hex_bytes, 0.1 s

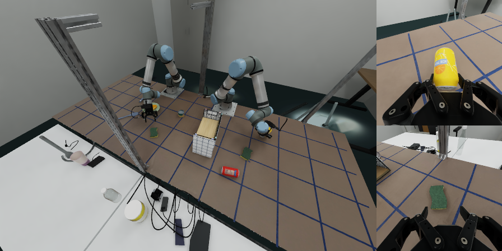R -358 867 830, 9 77 -63, -100 6 -7, 88. L 703 892 715, 54 72 44, 63 0 -78, 67. Camera 955, 0 74 67, 100 -1 0

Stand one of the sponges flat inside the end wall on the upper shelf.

7DC7E280B80782C7D3000800800800800800800B32
